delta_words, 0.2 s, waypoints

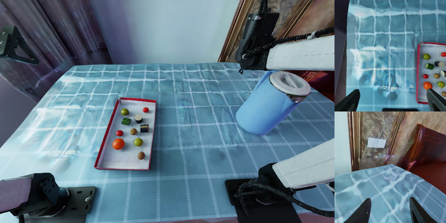R 371 219 494, 68 20 71, 73 -31 -61, 56. L -369 161 272, -2 89 45, 100 1 4, 94. Camera 462, 2 80 60, 100 -2 0

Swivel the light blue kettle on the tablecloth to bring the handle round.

R right 2 down 10 near 31 tipaway 17 cw 15 tipleft 2 close 11
